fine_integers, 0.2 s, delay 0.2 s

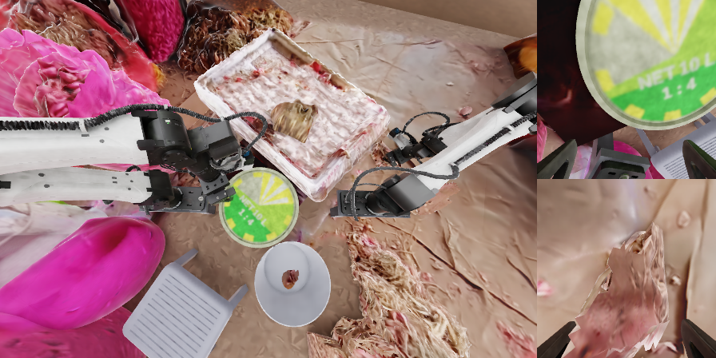R 275 -570 128, 34 -1 -94, 51 -84 19, 91. L 38 144 401, -13 -14 -98, -87 -45 18, 94. Camera -82 1 896, 27 2 -96, 3 -100 -2
27460,-57013,12752,28776,8423,5000,9118,3771,14432,40111,25297,-15263,-595,9400

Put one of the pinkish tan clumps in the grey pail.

27434,-57036,12933,28771,8417,5067,6467,3767,14435,40117,25295,-15264,-598,9400
